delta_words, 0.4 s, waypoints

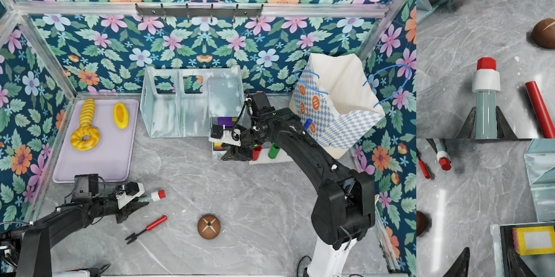R 63 700 386, -62 78 4, 3 -2 100, 46. L -200 806 259, 78 54 32, 37 2 -93, 22. Camera 853, 1 85 53, 100 -1 0

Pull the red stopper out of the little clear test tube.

R left 51 up 9 near 77 tipaway 1 cw 5 tipleft 19 close 1 L right 82 up 1 away 44 tipnear 1 cw 23 tipleft 1 close 12
